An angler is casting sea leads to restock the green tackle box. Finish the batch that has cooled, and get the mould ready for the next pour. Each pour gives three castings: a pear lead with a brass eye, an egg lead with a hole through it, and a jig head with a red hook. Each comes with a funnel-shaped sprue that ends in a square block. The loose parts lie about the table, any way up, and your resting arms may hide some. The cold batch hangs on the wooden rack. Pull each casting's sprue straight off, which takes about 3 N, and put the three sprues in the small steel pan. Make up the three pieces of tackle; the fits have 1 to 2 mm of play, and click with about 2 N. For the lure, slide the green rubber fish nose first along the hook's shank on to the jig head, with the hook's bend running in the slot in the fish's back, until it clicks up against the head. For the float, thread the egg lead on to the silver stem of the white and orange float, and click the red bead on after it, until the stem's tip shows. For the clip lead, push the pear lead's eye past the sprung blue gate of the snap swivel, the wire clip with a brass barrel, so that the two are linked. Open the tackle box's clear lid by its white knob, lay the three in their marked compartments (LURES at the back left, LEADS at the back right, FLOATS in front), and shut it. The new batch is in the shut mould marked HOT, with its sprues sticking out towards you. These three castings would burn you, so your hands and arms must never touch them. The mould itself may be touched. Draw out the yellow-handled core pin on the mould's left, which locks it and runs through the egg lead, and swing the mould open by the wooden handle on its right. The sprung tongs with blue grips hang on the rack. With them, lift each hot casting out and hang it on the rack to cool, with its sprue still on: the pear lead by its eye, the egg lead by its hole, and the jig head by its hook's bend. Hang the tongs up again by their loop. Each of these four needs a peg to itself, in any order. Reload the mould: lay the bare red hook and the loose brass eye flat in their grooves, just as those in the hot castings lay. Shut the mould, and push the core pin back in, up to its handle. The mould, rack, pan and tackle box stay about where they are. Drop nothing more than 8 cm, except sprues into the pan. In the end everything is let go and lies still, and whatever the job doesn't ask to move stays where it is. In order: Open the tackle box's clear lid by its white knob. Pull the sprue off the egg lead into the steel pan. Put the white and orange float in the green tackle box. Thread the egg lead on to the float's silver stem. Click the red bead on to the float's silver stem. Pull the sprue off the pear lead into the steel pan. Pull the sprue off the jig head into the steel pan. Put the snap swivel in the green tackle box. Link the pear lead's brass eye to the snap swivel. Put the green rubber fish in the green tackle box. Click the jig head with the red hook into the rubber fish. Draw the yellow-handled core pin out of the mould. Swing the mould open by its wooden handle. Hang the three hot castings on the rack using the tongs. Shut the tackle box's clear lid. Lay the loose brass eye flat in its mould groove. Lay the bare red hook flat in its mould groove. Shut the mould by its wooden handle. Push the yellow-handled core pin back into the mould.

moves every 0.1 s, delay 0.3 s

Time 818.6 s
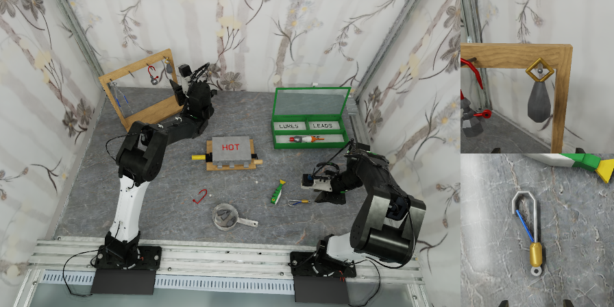C558 R578709338463593504509499600035 L455668435441497581581499559048

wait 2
R495513501 L494500508
R490523502500499499500 L490500515
R490526502 L489500517
R490526502 L488501520
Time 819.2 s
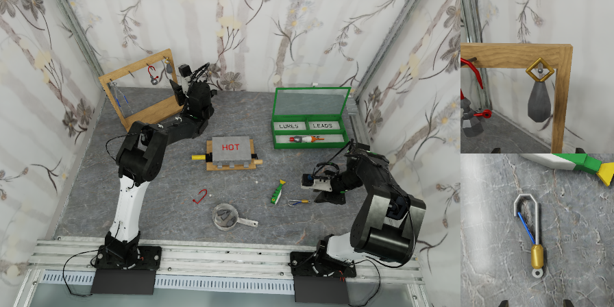C558 R578709338463593504509500600035 L455668435441497581581499559048

R493522505 L490502520499503501500
R493521504 L493502521499503501500
R495516503 L496502517499503501500
R497513502 L498502515499503501500
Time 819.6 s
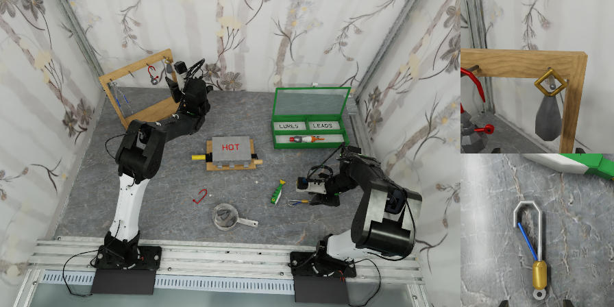C558 R575715338462593502506501600035 L450667438439497579579499561048

R497511502 L499502513498503501500
R496512500 L498501514498503501500
R495512499 L497501514499503501500
R496511499 L496501514
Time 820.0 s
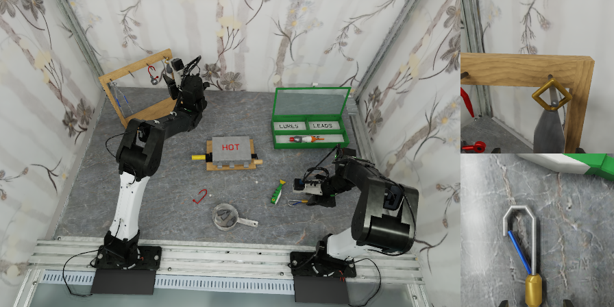C558 R574719339463593503507500600035 L448667442439496579579499561048

R496511499 L497503513
R496510498 L498502512
R497508498 L500501509
R498506497 L501501508
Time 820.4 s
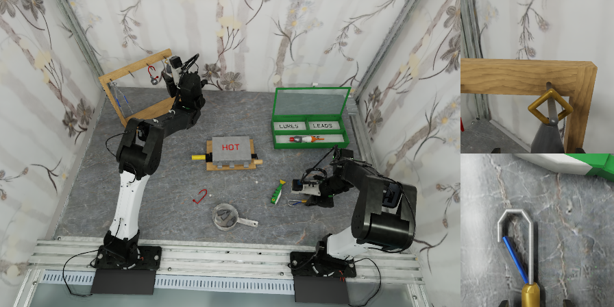C558 R573721339463593503507499600035 L446667445440496580580499560048

R498506498 L502501507
R498505497 L503501506
R498505497 L502501506
R498504497 L502501506
